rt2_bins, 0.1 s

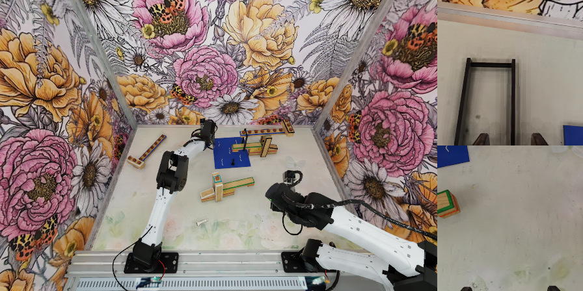R 196 -197 171, 64 -7 -76, -13 -99 -2, 54. L 626 126 33, 72 11 -68, 17 -99 2, 30. Camera -124 54 866, 64 -1 -77, -1 -100 1

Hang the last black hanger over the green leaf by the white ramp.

0 128 128 128 128 128 128 106 128 128 127 128 128 128 174
